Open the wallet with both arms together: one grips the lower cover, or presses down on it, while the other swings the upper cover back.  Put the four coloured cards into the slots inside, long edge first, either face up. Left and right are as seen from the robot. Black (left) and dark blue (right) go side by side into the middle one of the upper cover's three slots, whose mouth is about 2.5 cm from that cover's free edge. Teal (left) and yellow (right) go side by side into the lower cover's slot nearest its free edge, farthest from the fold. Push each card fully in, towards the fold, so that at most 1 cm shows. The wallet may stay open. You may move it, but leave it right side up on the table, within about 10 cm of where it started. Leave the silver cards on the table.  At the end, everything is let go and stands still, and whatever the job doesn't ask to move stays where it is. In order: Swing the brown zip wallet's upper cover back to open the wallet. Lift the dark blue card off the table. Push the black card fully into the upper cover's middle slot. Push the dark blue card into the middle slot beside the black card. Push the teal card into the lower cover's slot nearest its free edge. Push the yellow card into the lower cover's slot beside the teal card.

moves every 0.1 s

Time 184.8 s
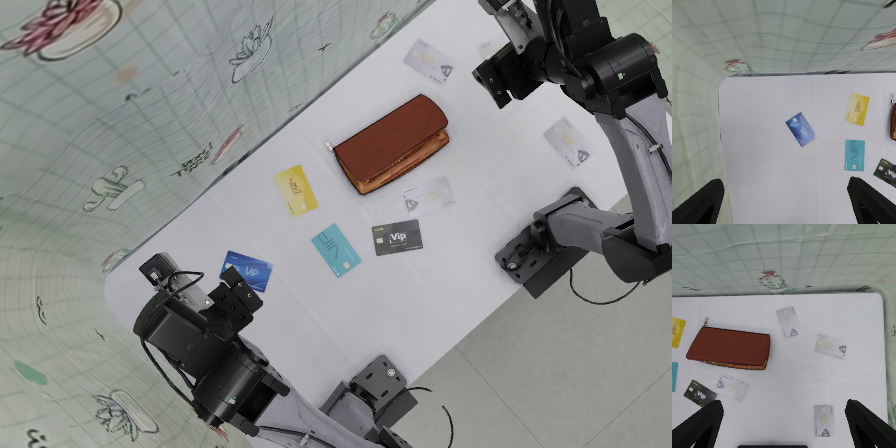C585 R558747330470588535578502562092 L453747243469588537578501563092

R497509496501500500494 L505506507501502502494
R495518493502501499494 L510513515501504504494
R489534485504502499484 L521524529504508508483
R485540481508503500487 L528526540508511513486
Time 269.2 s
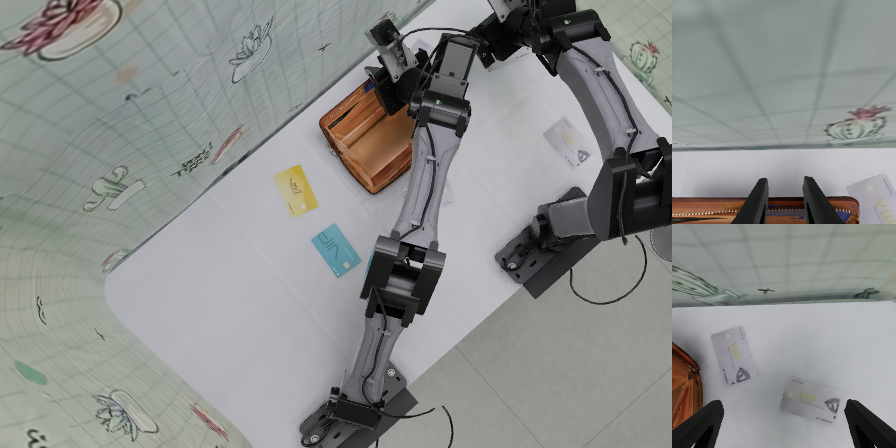C585 R563792358470587539579501561092 L516795341446565553576510564027

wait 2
L500503499
L501505498
L502507497
L503507497
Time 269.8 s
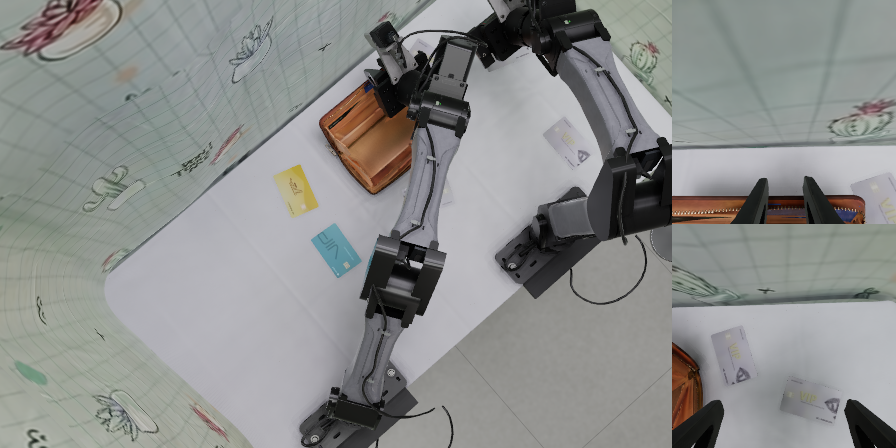C585 R563792358470587539579501561092 L515797340446565553576511564027

L504505498
L505504498
L505504498
L506507497
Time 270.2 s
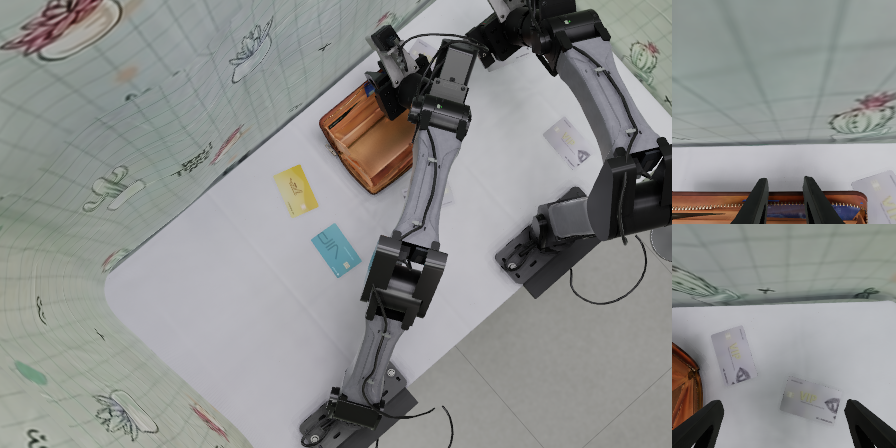C585 R563792358470587539579501561092 L516798339445565553576511565027

L506510497
L507512496
L507515495
L508517494
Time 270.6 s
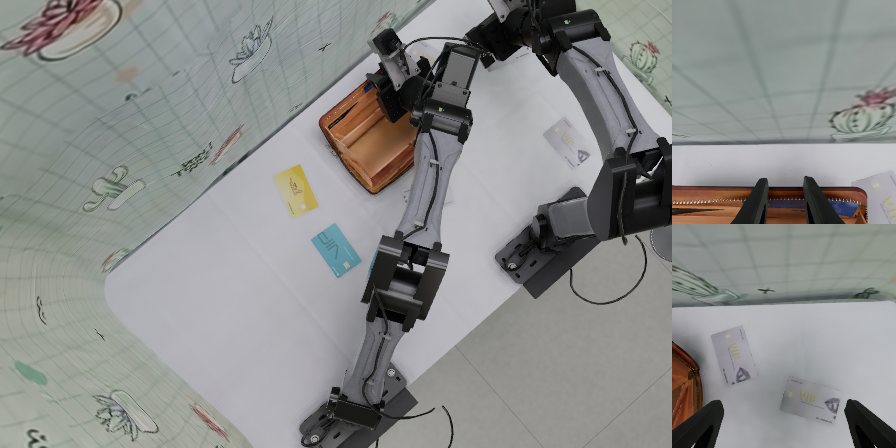C585 R563792358470587539579501561092 L516799339444563554575510566027

L508516494
L509518493496502499500
L509518493496502499500
L508517494496502499500
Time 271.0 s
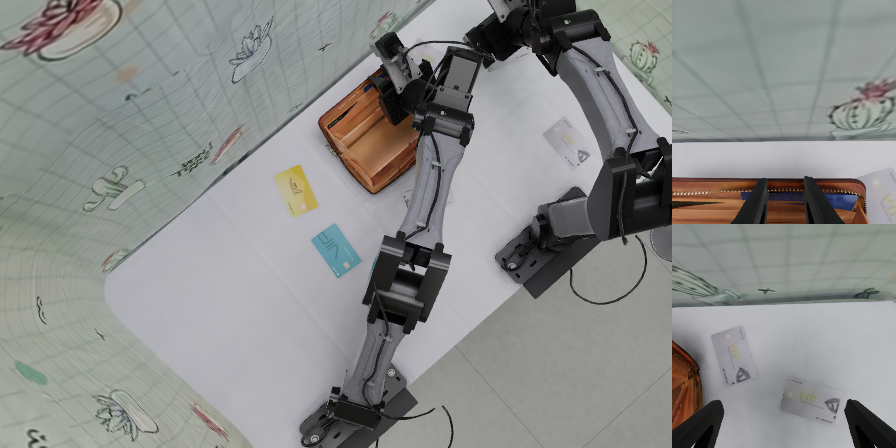C585 R563792358470587539579501561092 L517800338444563555575510565027

L506515496496501499500
L504511498497501499500
L503511498497501499500
L503511498497501499500
L503510498497501499500
L503510498497501499500
L503510498497501499500
L503510498497501499500
L503510498497501499500
L503509498497501499500
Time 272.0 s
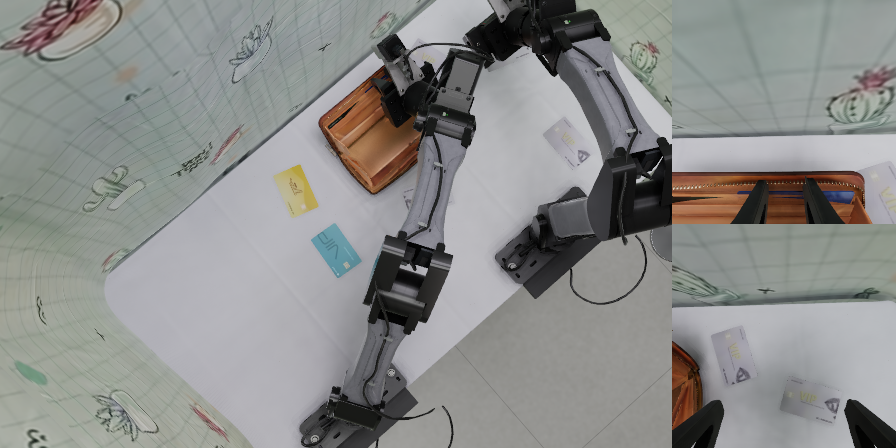C585 R563792358470587539579501561092 L519801338446564555576509565027

L501508498
L498507499
L497506499
L497506499
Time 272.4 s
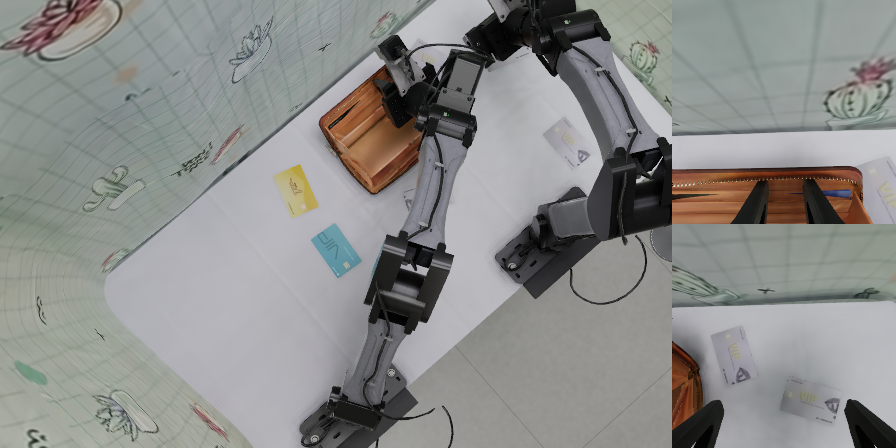C585 R563792358470587539579501561092 L519802337446565554576509564027

L497504500
L498502500
L498502500
L498502501
L498502501
L498501500
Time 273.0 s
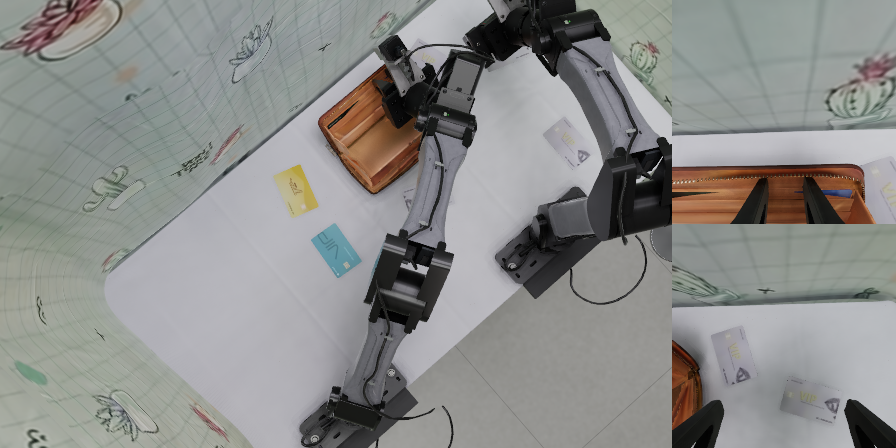C585 R563792358470587539579501561092 L519802337446565554576510564027

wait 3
L500497500
L500492501
L502489497
L505486493500500499500
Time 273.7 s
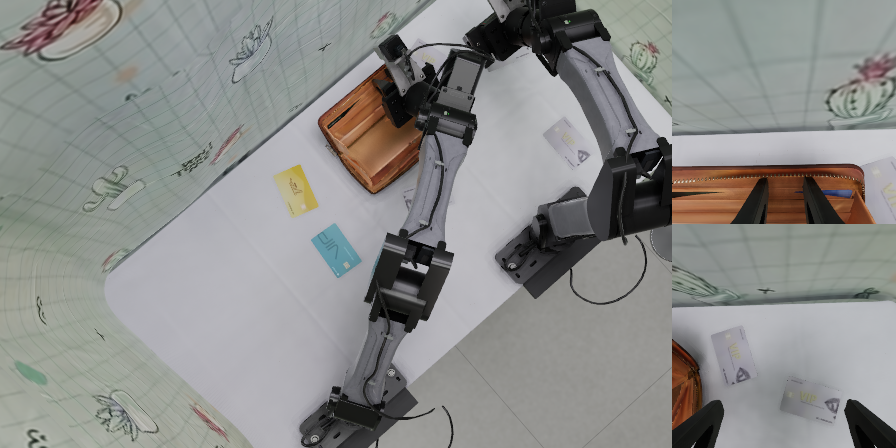C585 R563792358470587539579501561092 L519802337446565553576510564027

L510481484501499498500
L516477475501498497500
L518476471501498497500
L518476471500499496500
